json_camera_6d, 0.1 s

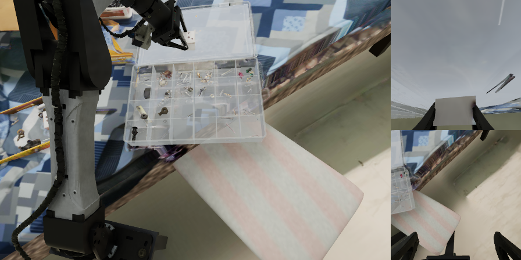R 330 -71 251, 18 -8 98, 97 16 -17, 93. L -30 -240 676, 57 31 76, -1 -93 38, 41. Camera 559, -10 -40 -91
{"right": {"position": [0.330, -0.071, 0.251], "rotation": [0.141, -0.985, -0.103, 0.973, 0.157, -0.169], "gripper": 0.093}, "left": {"position": [-0.030, -0.240, 0.676], "rotation": [-0.824, 0.218, 0.523, -0.005, -0.926, 0.378], "gripper": 0.041}}

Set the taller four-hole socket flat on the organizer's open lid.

{"right": {"position": [0.329, -0.071, 0.251], "rotation": [0.140, -0.985, -0.103, 0.973, 0.156, -0.169], "gripper": 0.093}, "left": {"position": [-0.030, -0.240, 0.676], "rotation": [-0.824, 0.218, 0.522, -0.005, -0.926, 0.378], "gripper": 0.036}}
